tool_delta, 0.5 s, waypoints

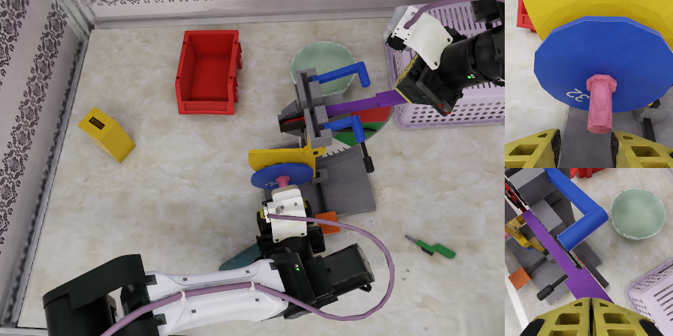R 144 581 379, -52 79 31, 52 1 86, 0. L -45 750 260, -18 42 89, 98 -1 20, 34. Camera 853, -12 91 41, 99 13 0

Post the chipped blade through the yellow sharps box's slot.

R500500500499500500500 L535516458470483480501
